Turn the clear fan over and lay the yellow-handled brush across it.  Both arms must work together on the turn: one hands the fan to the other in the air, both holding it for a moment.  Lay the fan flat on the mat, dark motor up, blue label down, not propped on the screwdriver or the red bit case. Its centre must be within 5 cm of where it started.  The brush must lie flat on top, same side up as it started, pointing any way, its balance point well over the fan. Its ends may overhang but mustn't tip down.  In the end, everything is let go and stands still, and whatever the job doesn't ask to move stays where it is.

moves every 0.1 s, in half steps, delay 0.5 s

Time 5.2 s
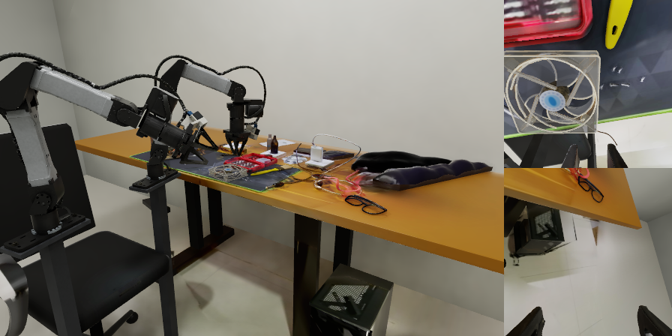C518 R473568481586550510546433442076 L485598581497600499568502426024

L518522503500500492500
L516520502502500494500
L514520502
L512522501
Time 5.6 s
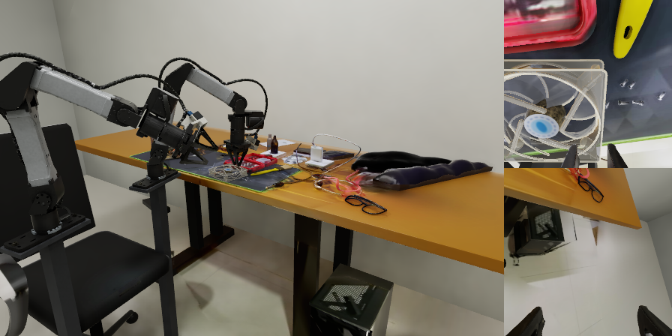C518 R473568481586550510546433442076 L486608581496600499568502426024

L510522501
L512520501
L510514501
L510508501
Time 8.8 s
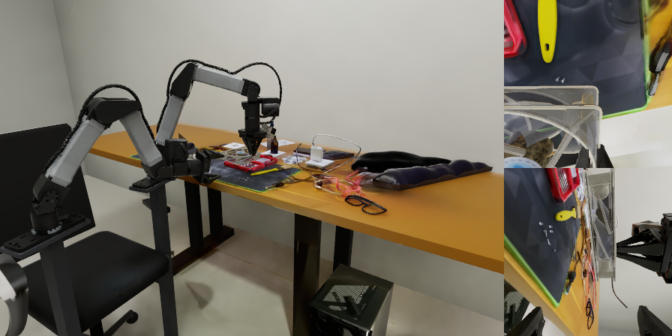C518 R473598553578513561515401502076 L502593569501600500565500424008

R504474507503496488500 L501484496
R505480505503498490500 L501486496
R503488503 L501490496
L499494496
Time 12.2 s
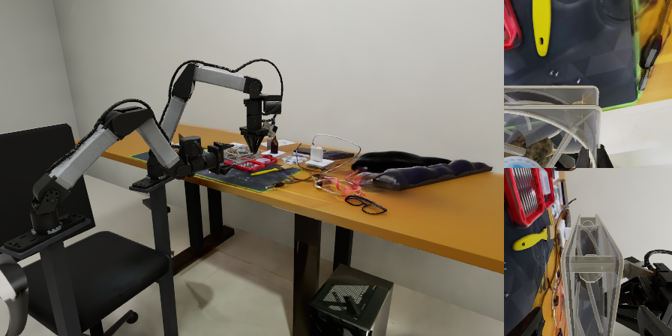C518 R484592568575500566499400501076 L503591566500600500566500425008

R498498499502500501460
R500498500502500501462
R500498500502500501472
R500498500500500500476
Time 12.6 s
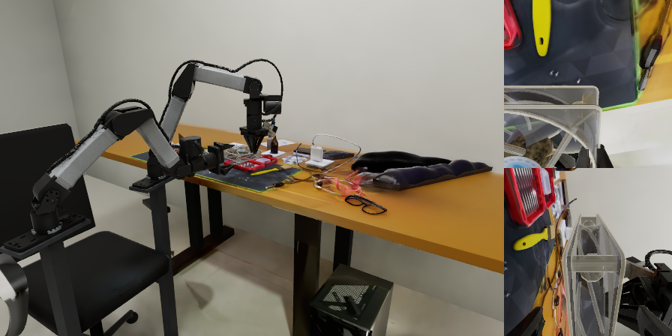C518 R484592568575500566499400501067 L503591566500600500566500425008

R498498499500500500476
R500498500500500500476
hold
hold
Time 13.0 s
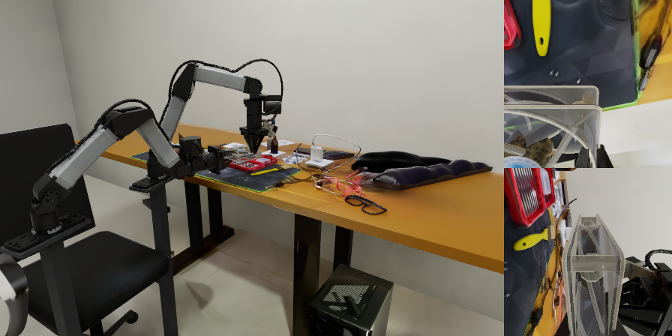C518 R484592568575500566499400501024 L503591566500600500566500425008

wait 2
L500500500500502500516
L500500500500502500516
L500500500500502500513
R498492499
R498488499
R500488500
R500488500 L498480499
R500490500 L498460499
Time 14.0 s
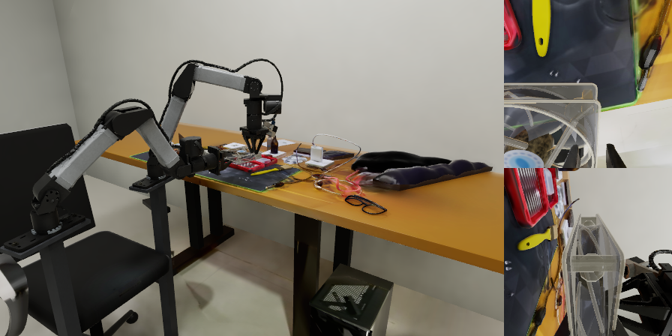C518 R484593568575502566501400502024 L503590566500600500566500425023

R498490499524498513490 L498440499500500494500
R500490500542498530490 L494436500500500492500
R500492500572498557490 L485436500500500492500
R500498500593498579490 L490430499501500488500
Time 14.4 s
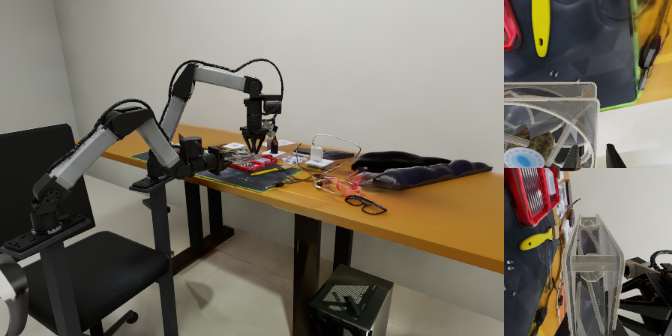C518 R484594568575502566501400502024 L503590566500600500566500425023

R500498500611496596490 L475452493500498492500
R500500500621496605490 L460478487
R500500500626496610490 L462500488
R501500498629496613490 L476512489500498506500
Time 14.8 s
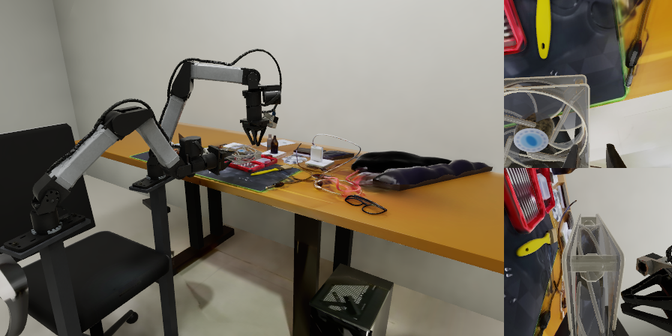C518 R484593568575500566509401491024 L504581566506600500566496425023

R500500500631496614490 L493518496500496506500
R501500498632496616490 L494520498500496506500
R501500498632496616490 L496520499500496506500
R501500498632496616490 L496518499500496506500
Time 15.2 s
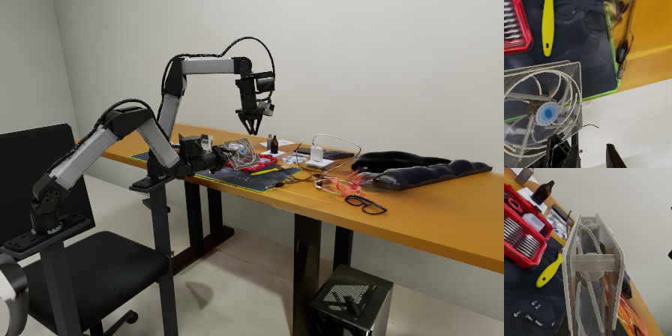C518 R484592568575500566547430447024 L501572566513599500565491424023

R500500500629496613490 L498514499
R501500498626496610490 L501512498
R500500500616496602490 L500512500
R500500500607498593490 L502510501
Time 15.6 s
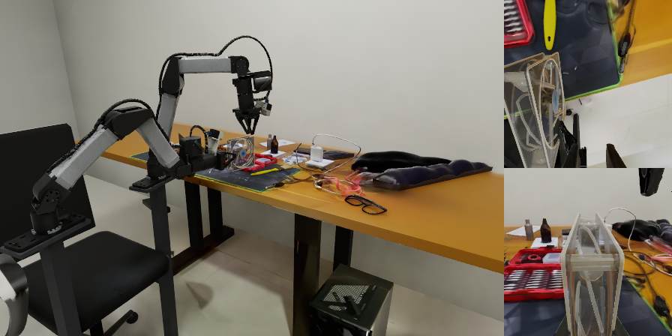C518 R484592568575500566566504425024 L499572565512599500565492424023

R501500498589498578490 L502508501
R501500498575498566490 L504506501
R501500498551500543490 L502504501
R501500498529500524490
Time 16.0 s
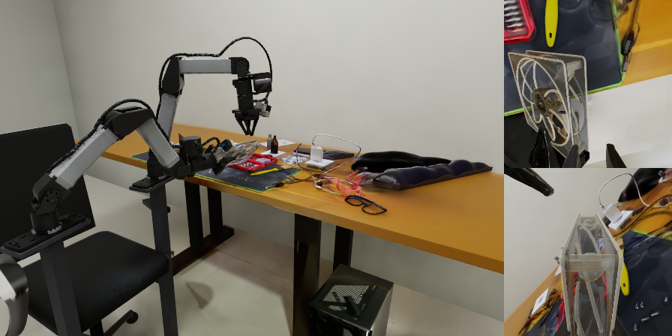C518 R484592568575500566543576451024 L499572565511599500566493425023

R501500498513500512490
R501502498507500506490
hold
hold
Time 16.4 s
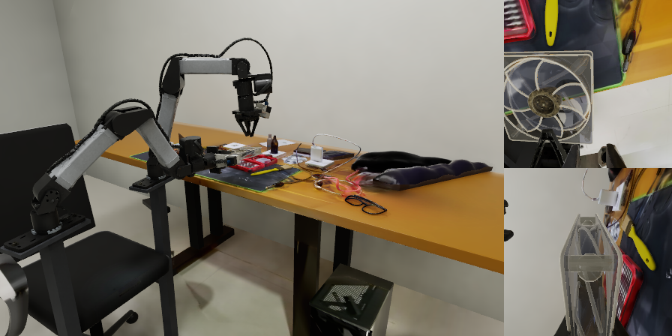C518 R484592568575500566508599490024 L499573565510600500566493425023

hold
hold
L507526498500498506500
L509548496501498511500
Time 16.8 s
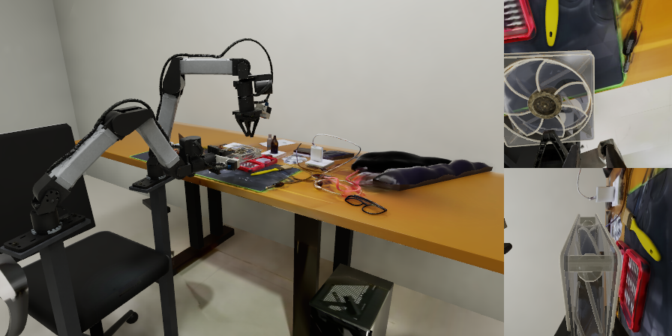C518 R484592568575500566500600500024 L499574565509600500566494425023

L512560495500496515500
L509560496501496513500
L507546498500498508500
L504534499
L504528499501498502500
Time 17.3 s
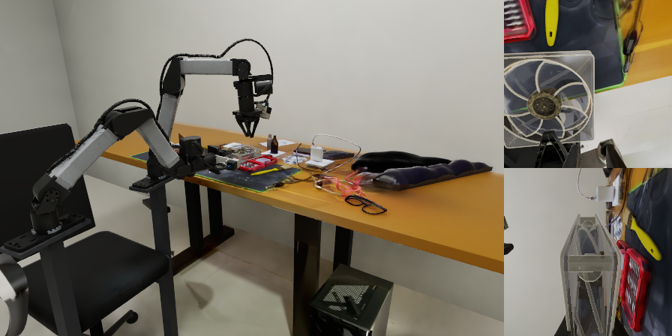C518 R484592568575500566500600501024 L499575565508600500566495425023

L502520499
L502520499
L500520500
L498522501
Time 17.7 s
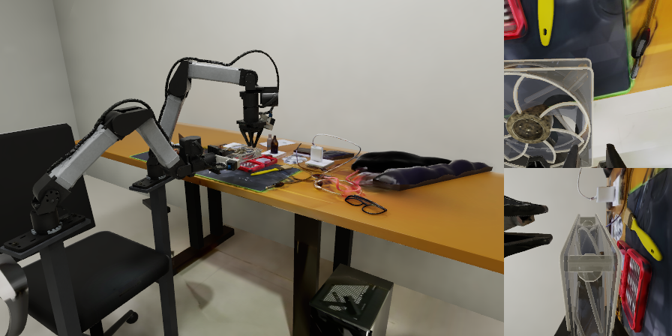C518 R484592568575499566500600501024 L501584564502600501567499426023

L498524501
L499522502
L499516502
L501508502
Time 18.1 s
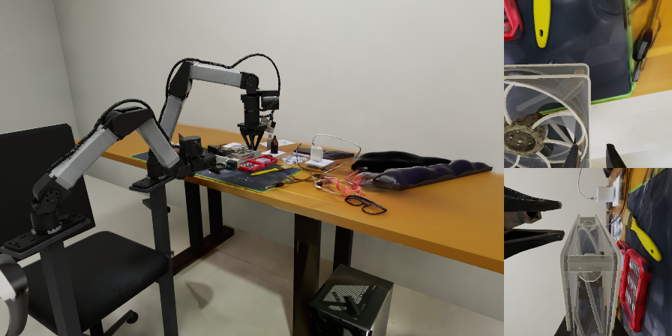C518 R484592568575499566500600501024 L501587564502600501567499426023

L499506502
L499504502
L498504501
L498504501
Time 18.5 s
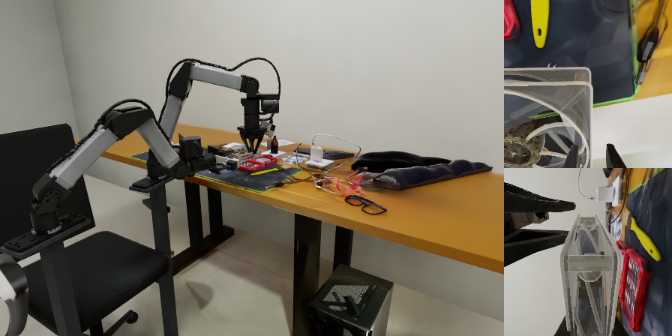C518 R484592568575500566500600500024 L501590564501600501567500426023

L498504501
L498504501
L498504501
hold
